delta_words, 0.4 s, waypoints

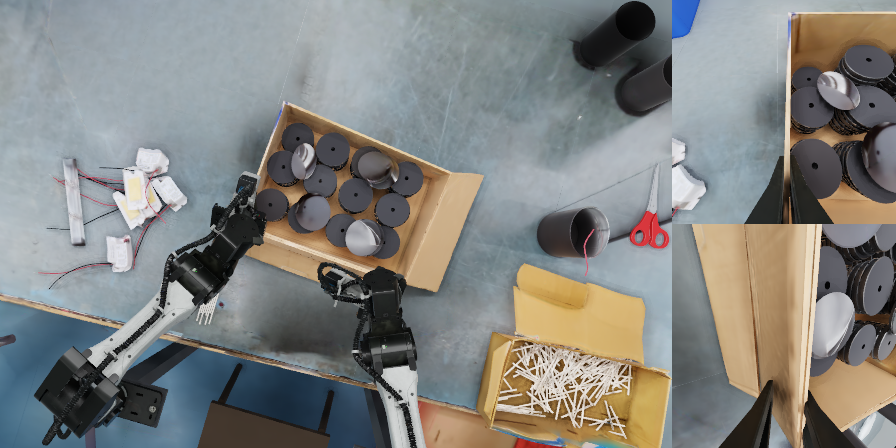R 87 1160 -59, 1 89 46, 31 -44 84, 25. L -165 1149 99, 21 68 70, 95 3 -31, 5. Camera 1255, 0 100 4, 100 0 0

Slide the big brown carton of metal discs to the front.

R right 8 up 6 near 14 tipright 1 close 25 L right 6 up 12 near 14 tipaway 1 ccw 1 tipright 1 close 5
